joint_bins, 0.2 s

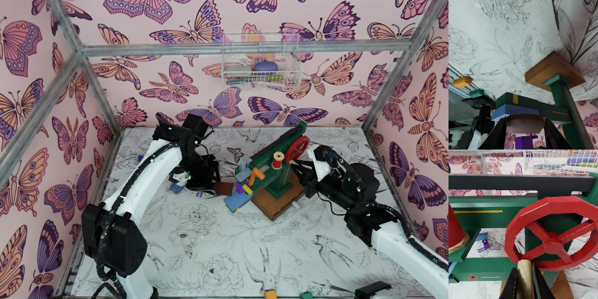R joints 17 63 36 16 -22 -4, 338 -131 264, 76 62 -18, 63 -77 -1, 15. L joints -23 100 99 -79 25 -102, 297 105 221, -2 -46 -89, 98 -19 8, 41. Camera -108 70 880, 64 1 -77, 0 -100 -2

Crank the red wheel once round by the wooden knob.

113 137 129 134 111 124 21 128 128 128 128 128 128 83
